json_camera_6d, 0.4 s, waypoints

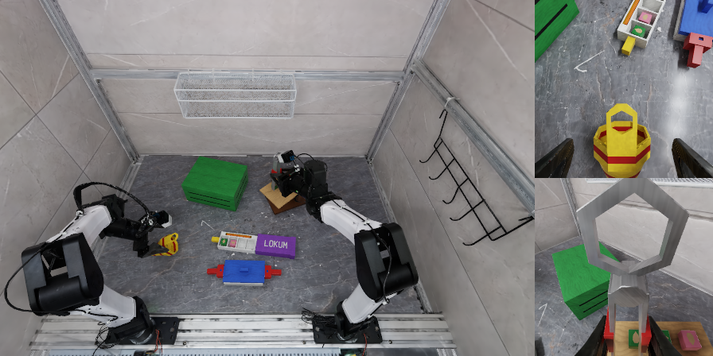R 34 -15 882, -64 -35 68, 75 -48 45, 31. L -352 204 849, 61 37 70, 27 74 -62, 88. Camera 877, 1 -65 -76
{"right": {"position": [0.034, -0.015, 0.882], "rotation": [-0.166, -0.802, -0.574, 0.749, -0.481, 0.455], "gripper": 0.031}, "left": {"position": [-0.352, 0.204, 0.849], "rotation": [0.748, -0.564, -0.349, 0.266, 0.737, -0.622], "gripper": 0.088}}

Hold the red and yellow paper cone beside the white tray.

{"right": {"position": [0.039, -0.025, 0.887], "rotation": [-0.144, -0.782, -0.606, 0.769, -0.473, 0.429], "gripper": 0.028}, "left": {"position": [-0.352, 0.203, 0.849], "rotation": [0.748, -0.564, -0.349, 0.266, 0.737, -0.621], "gripper": 0.088}}
